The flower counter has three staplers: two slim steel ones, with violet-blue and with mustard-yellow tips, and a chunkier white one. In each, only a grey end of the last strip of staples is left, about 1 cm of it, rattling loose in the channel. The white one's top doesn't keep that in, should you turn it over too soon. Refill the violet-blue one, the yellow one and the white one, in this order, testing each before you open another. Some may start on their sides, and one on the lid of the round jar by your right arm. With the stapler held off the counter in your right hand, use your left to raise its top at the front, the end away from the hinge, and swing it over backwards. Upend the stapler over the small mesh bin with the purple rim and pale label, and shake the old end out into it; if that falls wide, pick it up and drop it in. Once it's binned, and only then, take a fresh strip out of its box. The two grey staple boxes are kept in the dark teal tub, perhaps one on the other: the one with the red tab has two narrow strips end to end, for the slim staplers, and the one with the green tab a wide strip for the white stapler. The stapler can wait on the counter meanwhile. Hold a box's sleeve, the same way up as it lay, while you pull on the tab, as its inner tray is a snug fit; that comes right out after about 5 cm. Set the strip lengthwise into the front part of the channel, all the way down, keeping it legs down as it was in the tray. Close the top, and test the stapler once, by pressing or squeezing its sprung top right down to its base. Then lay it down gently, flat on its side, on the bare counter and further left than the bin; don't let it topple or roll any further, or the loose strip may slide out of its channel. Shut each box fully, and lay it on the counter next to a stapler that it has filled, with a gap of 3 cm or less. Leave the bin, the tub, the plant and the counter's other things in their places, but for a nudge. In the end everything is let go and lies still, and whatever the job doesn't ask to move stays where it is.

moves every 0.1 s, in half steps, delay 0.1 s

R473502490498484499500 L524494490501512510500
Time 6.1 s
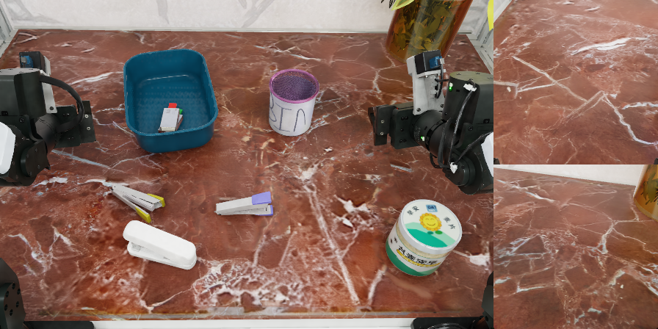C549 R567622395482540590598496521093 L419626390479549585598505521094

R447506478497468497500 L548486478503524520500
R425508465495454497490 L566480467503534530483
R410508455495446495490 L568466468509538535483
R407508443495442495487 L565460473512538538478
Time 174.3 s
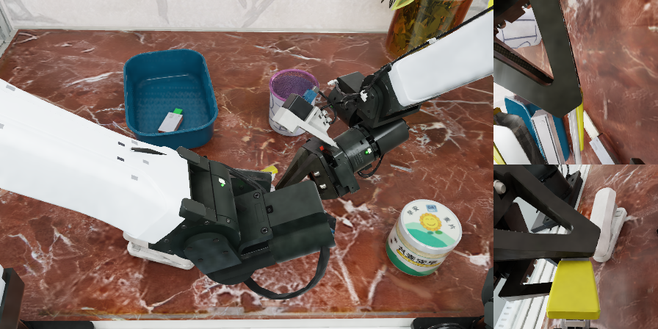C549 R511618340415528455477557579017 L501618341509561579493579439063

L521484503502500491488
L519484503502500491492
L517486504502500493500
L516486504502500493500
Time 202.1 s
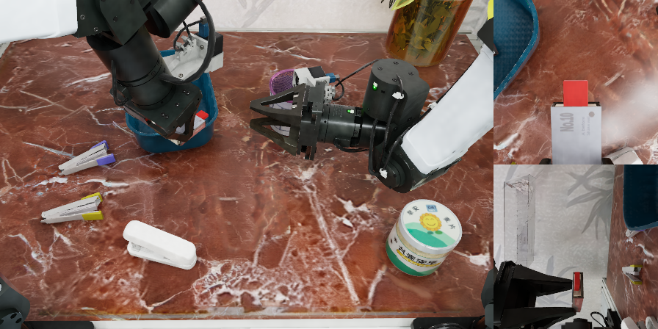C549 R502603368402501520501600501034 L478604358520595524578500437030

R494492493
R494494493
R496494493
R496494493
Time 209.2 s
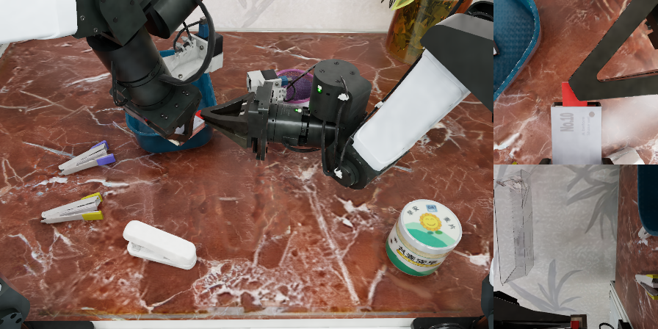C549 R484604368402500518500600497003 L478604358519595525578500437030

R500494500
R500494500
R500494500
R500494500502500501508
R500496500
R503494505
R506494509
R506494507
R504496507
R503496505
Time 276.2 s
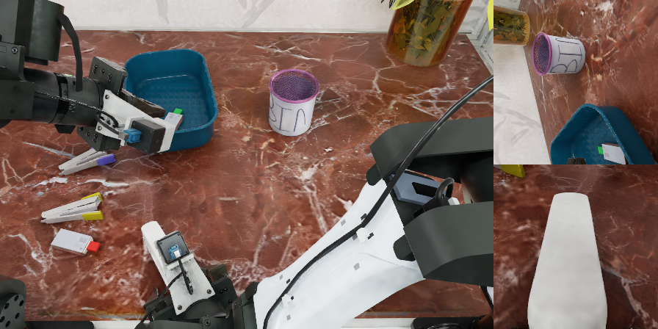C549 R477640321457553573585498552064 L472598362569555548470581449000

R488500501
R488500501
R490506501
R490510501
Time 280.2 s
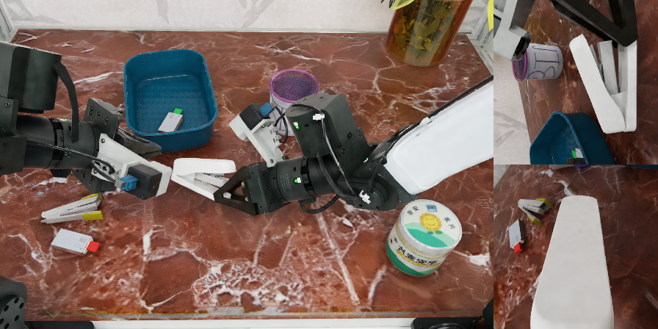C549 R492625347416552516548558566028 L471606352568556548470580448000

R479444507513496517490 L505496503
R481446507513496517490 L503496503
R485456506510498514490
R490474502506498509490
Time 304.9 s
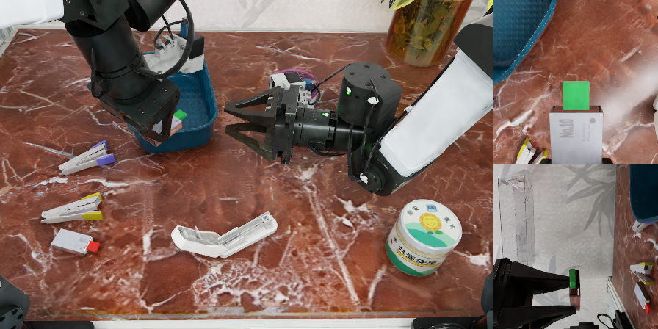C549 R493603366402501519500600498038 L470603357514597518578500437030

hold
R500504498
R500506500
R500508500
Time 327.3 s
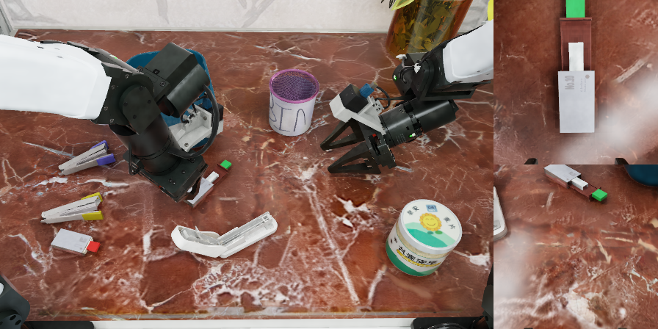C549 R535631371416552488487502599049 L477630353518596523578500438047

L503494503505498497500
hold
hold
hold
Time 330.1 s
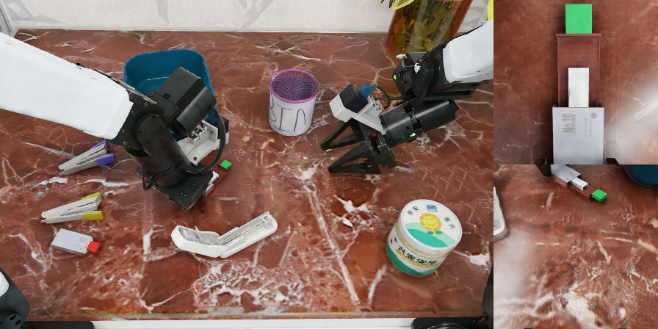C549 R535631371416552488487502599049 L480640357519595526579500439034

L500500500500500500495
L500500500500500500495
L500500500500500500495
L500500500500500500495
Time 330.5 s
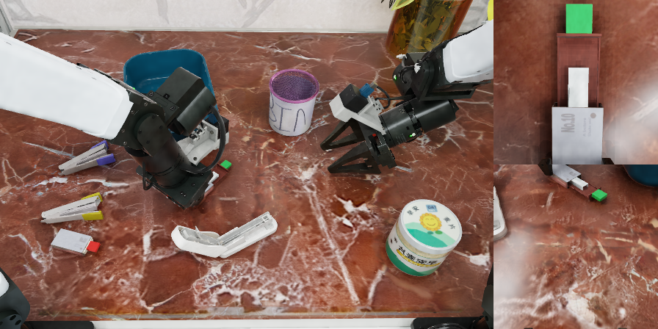C549 R535631371416552488487502599049 L480640357519595526579500439030

L500500500500500500495
L500478500500500500508
L500454500
L498446499489500507500
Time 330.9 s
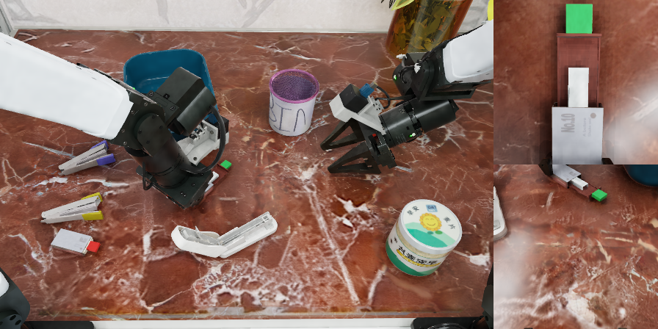C549 R535631371416552488487502599049 L480640357519595525579500439030

L498438500483500513500
L496442499476500518500
L483460488467502525500
L466478473460502531500
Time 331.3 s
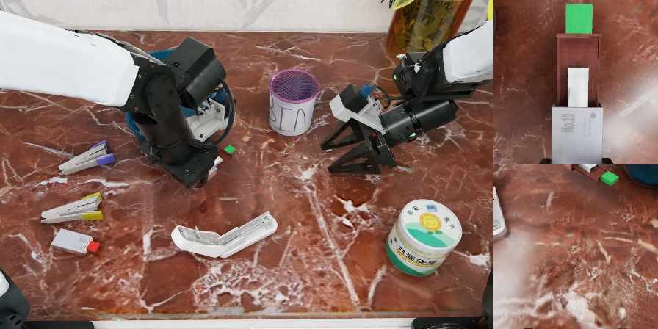C549 R535631371416552488487502599049 L482631359515597521579501439030

L457480470458500531500
L455474470458500531500
L456470472458500529500
L456468472458500529500
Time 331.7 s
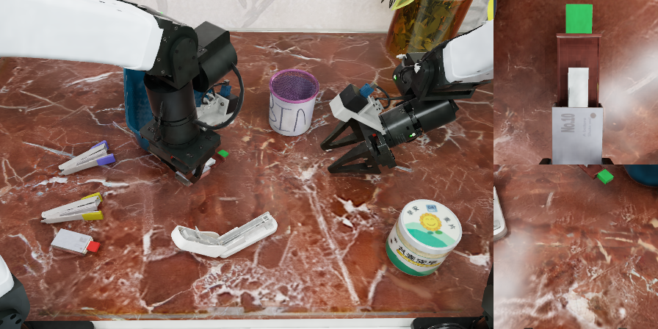C549 R535631371416552488487502599049 L478627359500600503579501439030

L453468469456500532500
L454466466456502532500
L454464466456502532500
L461470467467502525500
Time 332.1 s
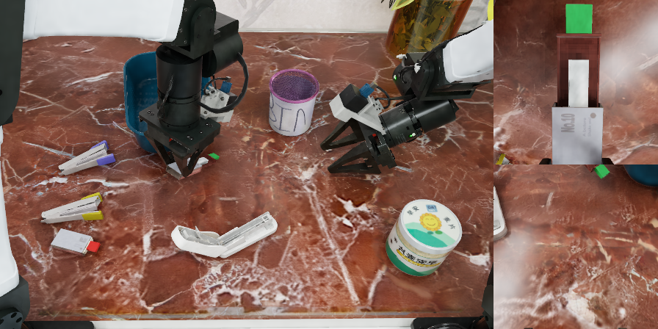C549 R535631371416552488487502599049 L475624358488598486579501439030

L468476471475500517500
L473480474484500512500
L479482483488500509500
L484486487491500506500
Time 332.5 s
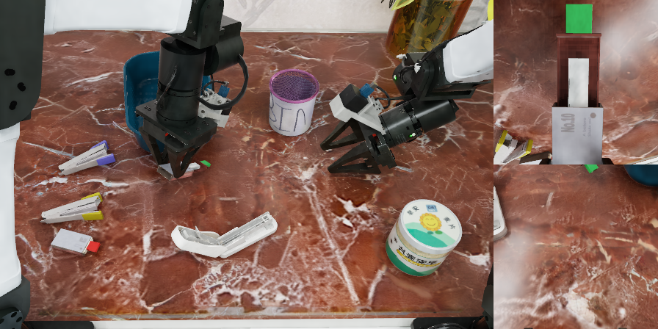C549 R535631371416552488487502599049 L473623356483596479579501438030

L485486491493500506500
L495498495505500497500
L506510499516500488500
L515518500528500479500
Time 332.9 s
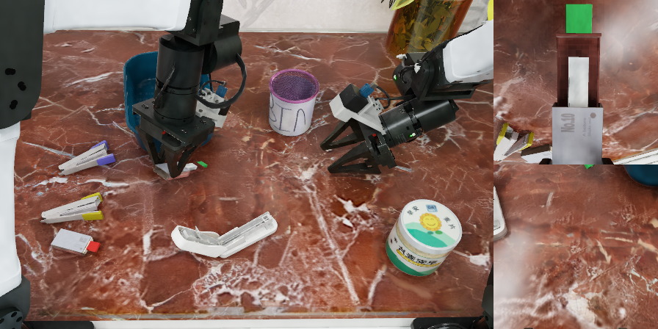C549 R535631371416552488487502599049 L471622355482596478579501438030

L527514510536500470500
L540510519545500464500
L548512527547500464500
L551516524546500462500
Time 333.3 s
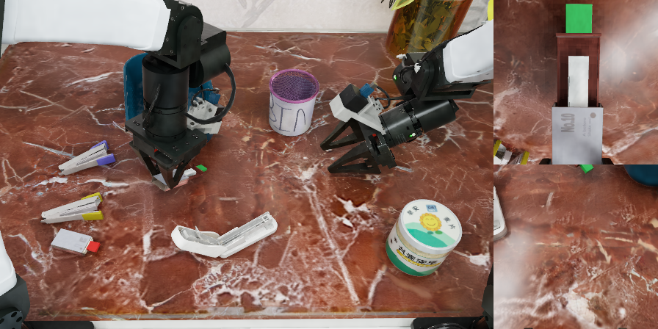C549 R535631371416552488487502599049 L471626353490599489579501438030

L554514528546498462500
L552512528546496460500
L551508530547496459500
L549508531547498459500
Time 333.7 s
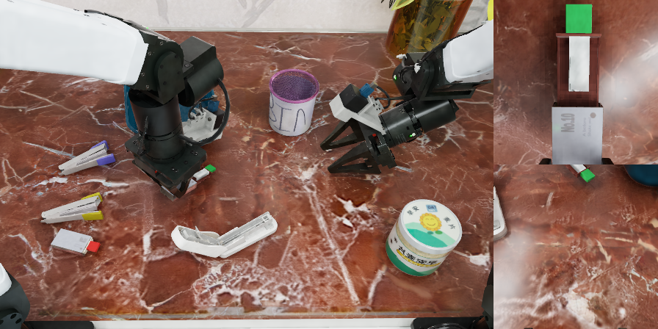C549 R535631371416552488487502599049 L474632353502600506578502438030

L547506531549498457500
L543510532541498465500
L539514533530498472500
L539510533523498478500
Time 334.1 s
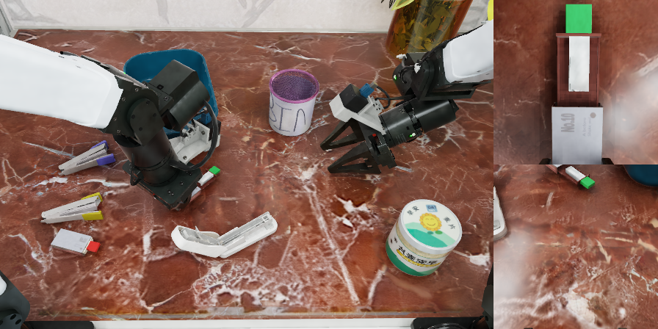C549 R535631371416552488487502599049 L475637353514597520579502438030

L534512527518498483500
L525514516511498487500
L521514511510498489500
L519506510508500490500
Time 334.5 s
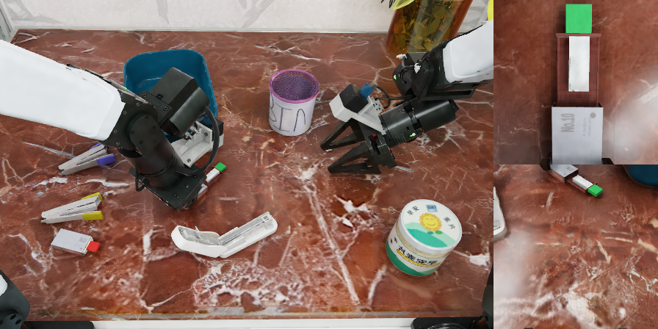C549 R535631371416552488487502599049 L477640356518595525579501439030

L518502508508500490500
L516502506506500492500
L516502504506500492500
L513502503504500493500
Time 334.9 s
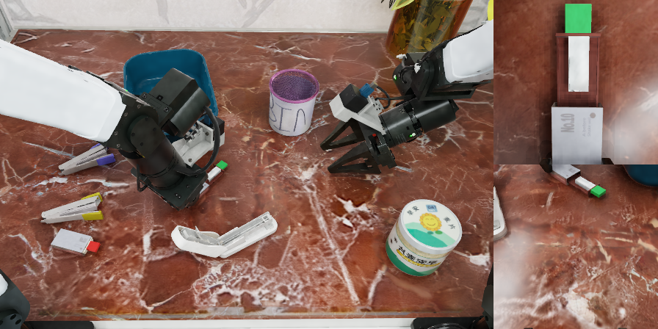C549 R535631371416552488487502599049 L478640356519595526579501439030

L513502503504500493500
L513502503504500493514
L511502501503500495510
L509500502501500496505
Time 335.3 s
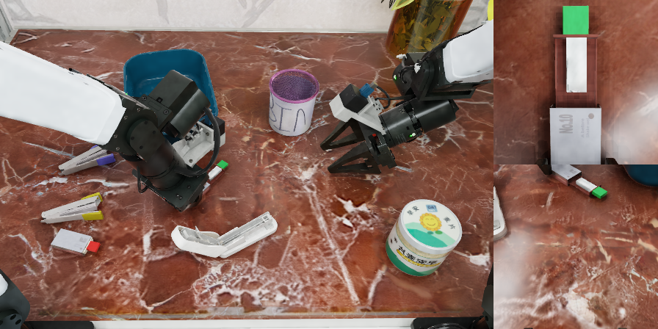C549 R535631371416552488487502599049 L479641357521594528579501439042

L505496503
L502496501
hold
hold
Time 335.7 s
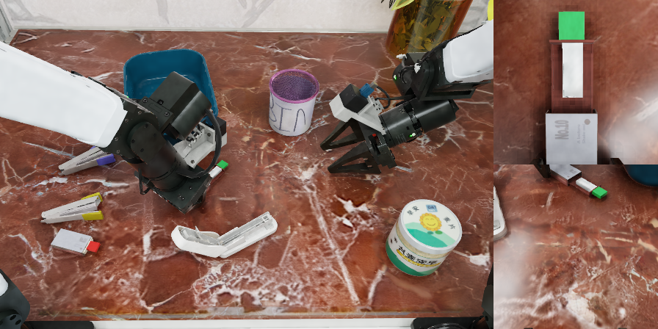C549 R535631371416552488487502599049 L479641357521593529579501439041

L499480496499500502500
L496460493495500505500
L507454502486500512500
L518452516481500515500
L527462524474500521495
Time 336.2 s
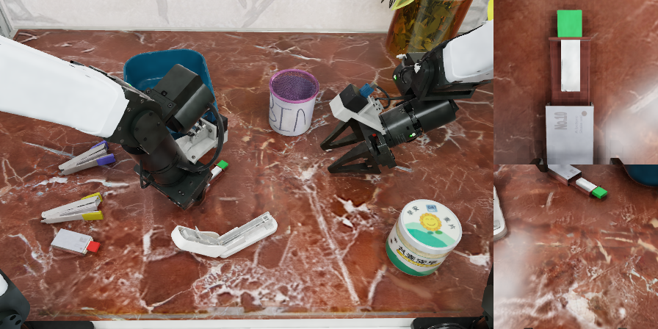C549 R535631371416552488487502599049 L480637358519595525579500439041

L517486510468500527495
L502502491469500526500
L494500485473500523495
L493494487474500521495
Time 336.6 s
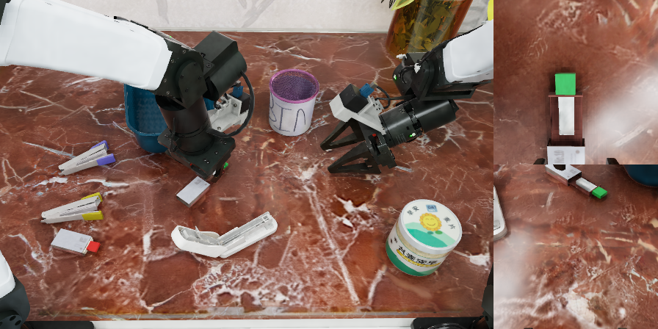C549 R535631371416552488487502599049 L486633363511598516579501439035

L497490497478500518495
L500490498480500517495
L495494495481500515495
L493494498483500515495
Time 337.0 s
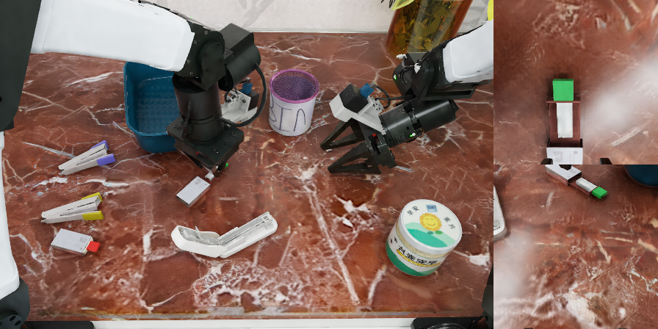C549 R535631371416552488487502599049 L488632365505600508579501439028

L489494499483500515495
L489494499484500512495
L488494495488500509495
L485496491492500508495
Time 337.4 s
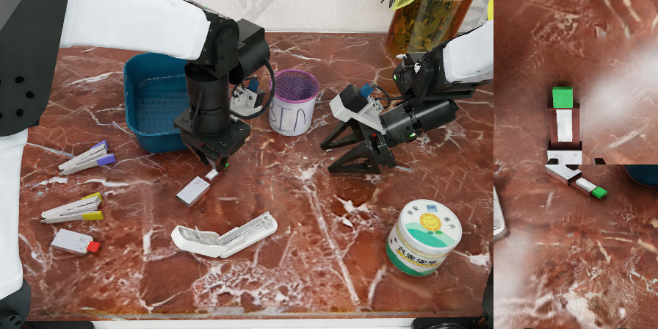C549 R535631371416552488487502599049 L489632366501600503579501439021

L485496491493500506495
L488496495495500505500
L489496497495500505500
L491496498
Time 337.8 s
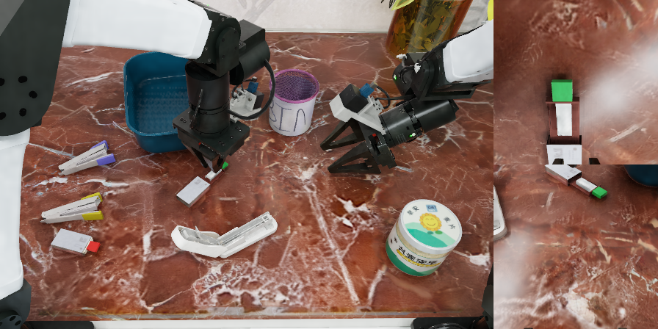C549 R535631371416552488487502599049 L488632365499600500579501439015

L494498500
L494502500
L496502501
hold
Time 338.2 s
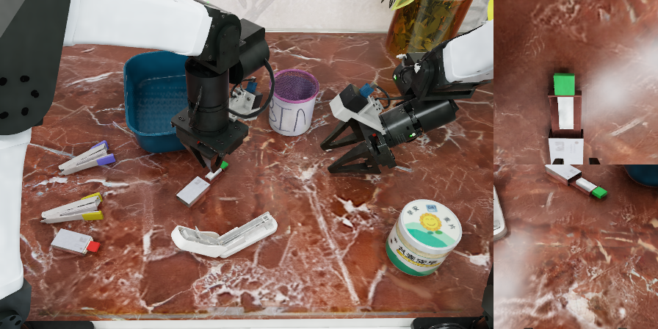C549 R535631371416552488487502599049 L487631365498600499579501439015

hold
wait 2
L503512512501502498500
L504524517
L506530523500504498500
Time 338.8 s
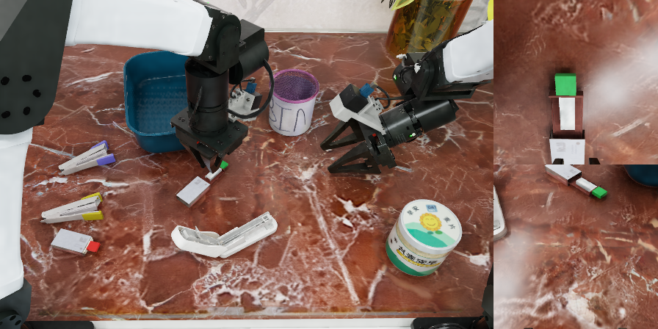C549 R535631371416552488487502599049 L487632365497600498579501439015

L508528525
L510520522503504495500
L510510516503504495500
L509504510503502495500
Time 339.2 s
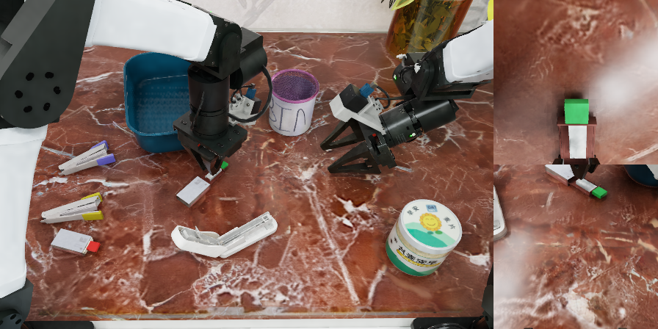C549 R535631371416552488487502599049 L487636368497600497579501438015

L508502506
L507508504
L507514504
L507520502
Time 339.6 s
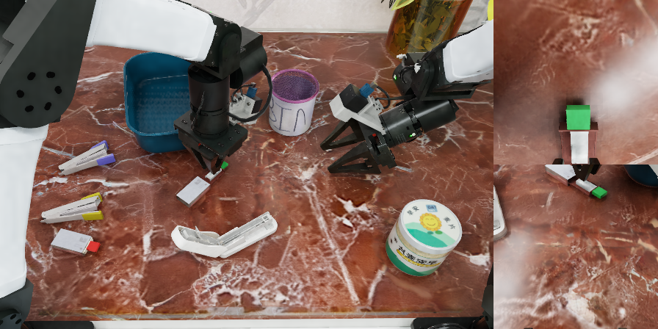C549 R535631371416552488487502599049 L487637368497600498578501438015

L504518501
L504518499
L501518496
L500518494
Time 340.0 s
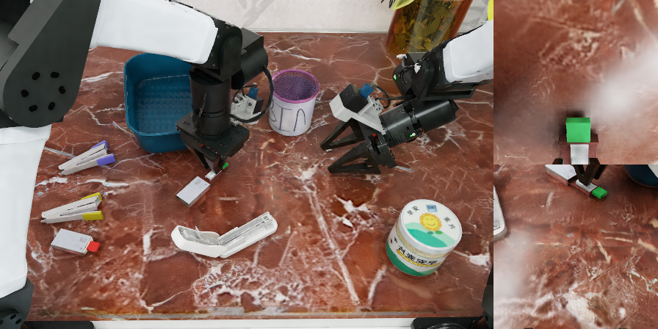C549 R535631371416552488487502599049 L488638370498600499578501438015

L498516492
L498516492
L498514490
L498514490
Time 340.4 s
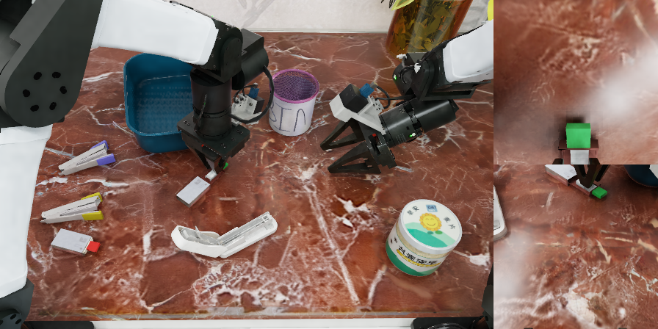C549 R535631371416552488487502599049 L488639370499600499578501438015

L498512492
L499506496
hold
hold
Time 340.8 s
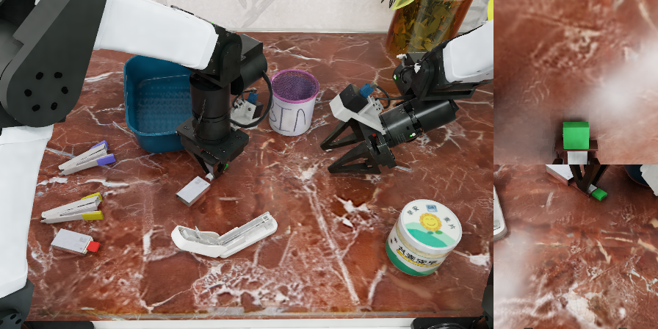C549 R535631371416552488487502599049 L488640369499600498578500438015

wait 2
L500498500500500500495
L500498500500500500495
L500498500500500500495
L500498500500500500495
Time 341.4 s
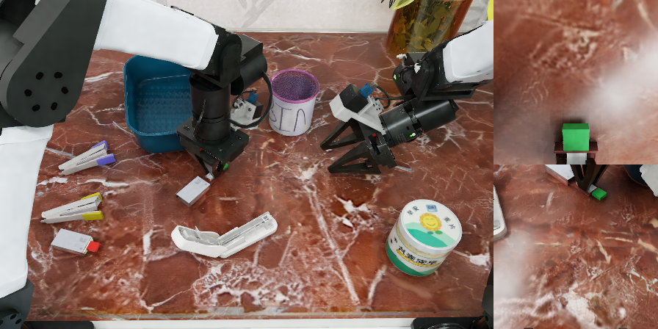C549 R535631371416552488487502599049 L488640369499600498578500438010

L500500500500500500495
L500498500500500500495
L500498500500500500495
L500500500500500500508
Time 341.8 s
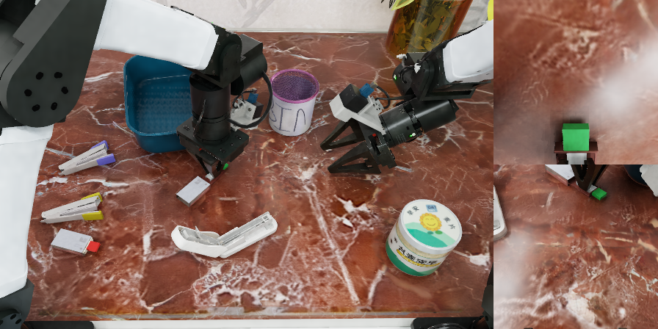C549 R535631371416552488487502599049 L488640369499600498578500438009

L500494500
L500486500
L500470500
L500452500
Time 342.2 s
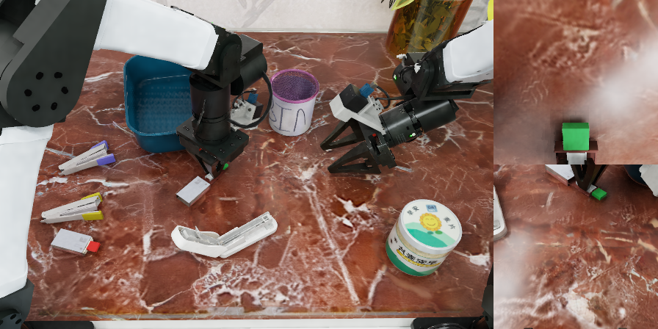C549 R535631371416552488487502599049 L488640369498600498578500438009

L503452503
L504458507
L503466505
L503468505505500497500
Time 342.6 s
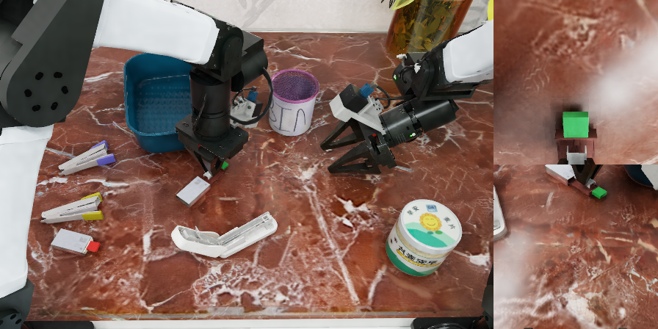C549 R535631371416552488487502599049 L487638368497600495578500437009

L506468509507500496500
L506468509507500494500
L507472511507500496500
L506478509505500497500
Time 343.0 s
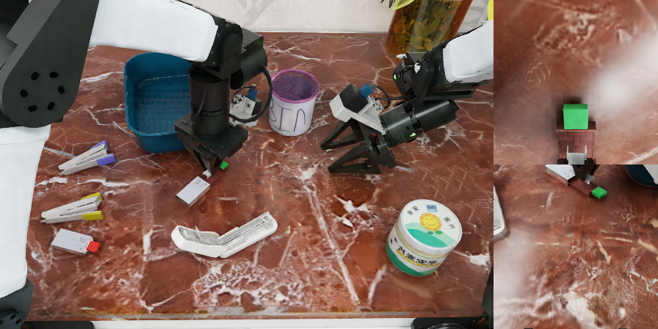C549 R535631371416552488487502599049 L487636368497600497578500437009

L503492505
hold
L498504499
L498504499
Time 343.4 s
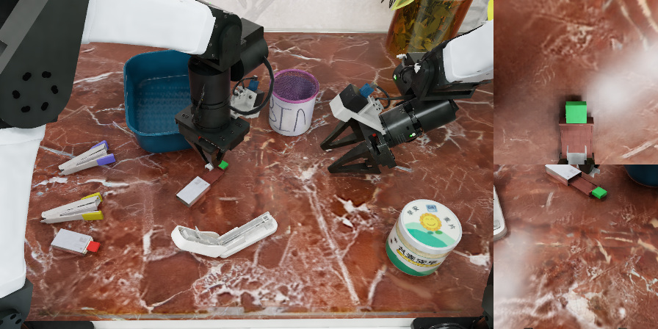C549 R535631371416552488487502599049 L488634369499600498578500437010

L498504499
L498504499
L498504499
L500504498
L500504498
L500504498
L500504498
L514496474502508500500
L529486450501514498500
L534482440503518497500
L547468434507520494500
L547464434507518494500
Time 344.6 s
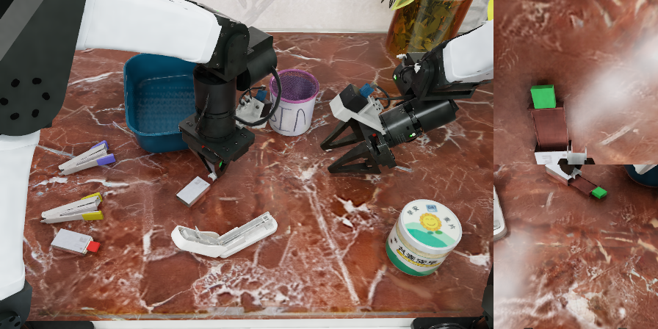C549 R535631371416552488487502599049 L492632361499600499572500431010

L539468441505514495500
L539474441505514495500
L533480442503512497500
L529484443501512498500
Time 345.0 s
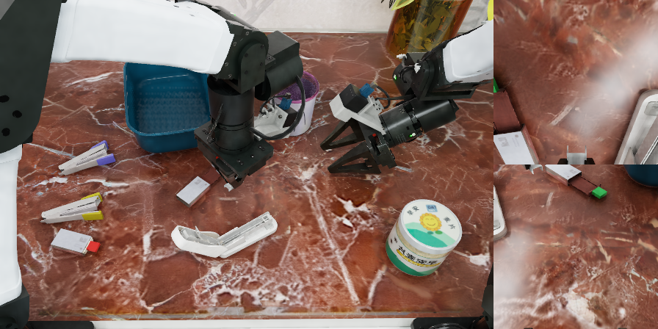C549 R535631371416552488487502599049 L498628353502600501565500424010

L525484452501510498500
L517494463501508498500
L513504470501508498500
L512510474501508498500
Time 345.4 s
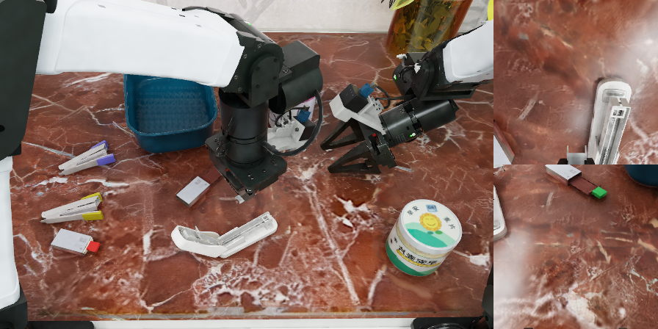C549 R535631371416552488487502599049 L502626346503600502560500420010

L515510480503508497500
L519508485505510495500
L519506487505510495500
L517506487505510495500
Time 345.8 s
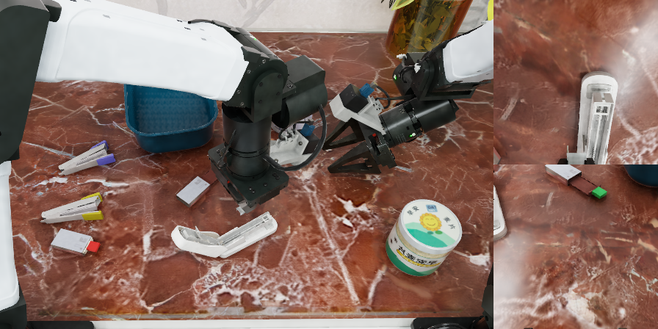C549 R535631371416552488487502599049 L502628343502600501556500417010

L516504490505510495500
L513502493505508495500
L511498495505506495500
L510496498505504495500
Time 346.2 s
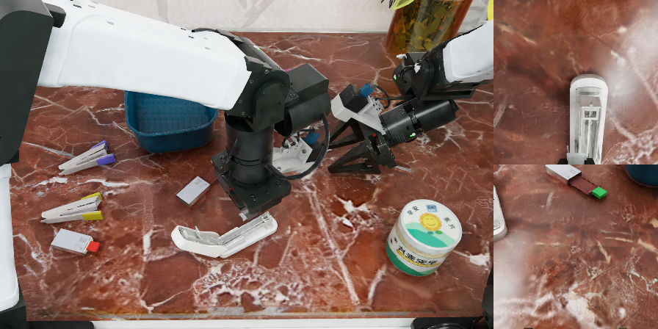C549 R535631371416552488487502599049 L503629341503600502554500416010

L510496499
L508496498
L508496498
L506496499
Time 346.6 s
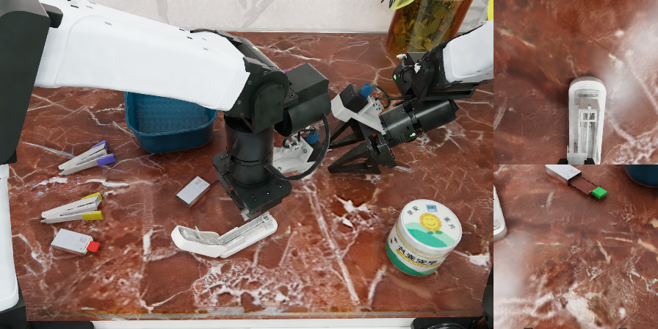C549 R535631371416552488487502599049 L504629341505600503553500415010

L504498501
hold
hold
hold
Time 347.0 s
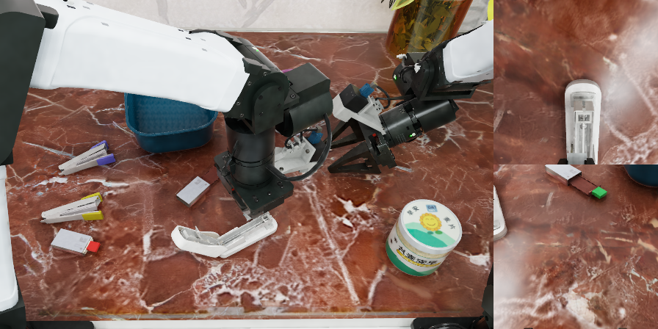C549 R535631371416552488487502599049 L505629341506600503552500415010

hold
L500510502
L503516503
L505520503
L505524505
L505526505
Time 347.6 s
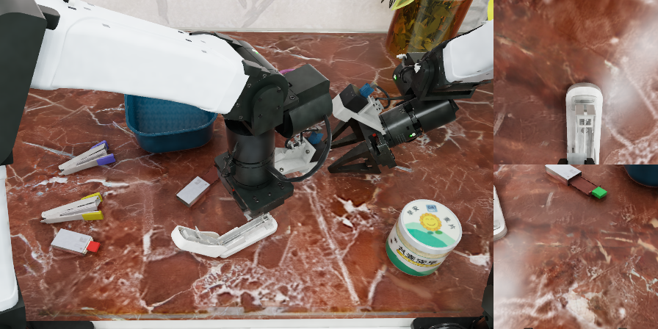C549 R535631371416552488487502599049 L505629342507600504552500415010

L502526501
L500526500497500505500
L499526496496500507500
L499524494496500507500
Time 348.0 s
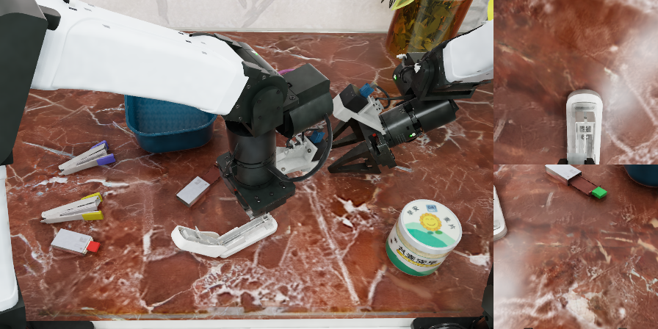C549 R535631371416552488487502599049 L506630342508600505552500415010

L500524492496500507500
L500522492496500507500
L500522494495498505500
L499522494495498505500
